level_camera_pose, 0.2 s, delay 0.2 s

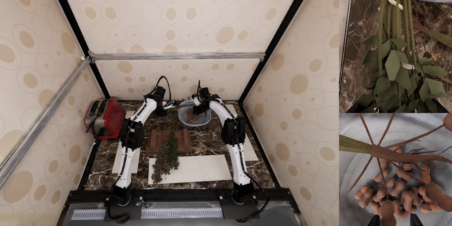R 205 811 684, -25 90 35, 87 5 48, 34. L -53 773 661, 14 90 41, 27 36 -89, 72. Camera 896, 0 77 64, 100 0 0
R551703421475590535587505548034 L487693415514590541527536411072

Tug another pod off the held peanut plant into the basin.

R548701424473588540586504551035 L487693415514590541527536411031
